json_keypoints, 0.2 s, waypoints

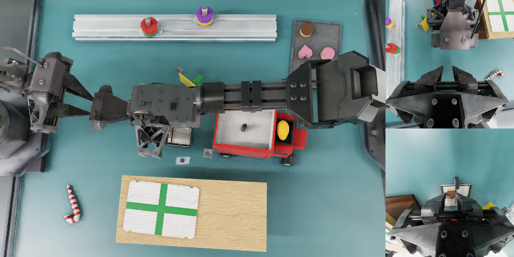R 8 96 26, 0 -3 -100, 99 -13 0, 27. L 44 243 101, -8 -66 -75, -99 12 0, 25. Camera -167 -9 796, 23 4 -97, 1 -100 -4
{"right": {"points": [8.0, 98.7, 146.3, -15.2, 98.8, 26.3, 31.5, 92.6, 26.5]}, "left": {"points": [53.9, 322.2, 190.2, 21.2, 245.8, 100.7, 66.3, 240.2, 100.6]}}

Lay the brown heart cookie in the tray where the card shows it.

{"right": {"points": [5.8, 99.0, 157.6, -11.3, 101.3, 37.6, 23.2, 96.9, 37.6]}, "left": {"points": [53.9, 322.3, 190.1, 20.9, 246.0, 100.4, 66.9, 240.4, 100.3]}}
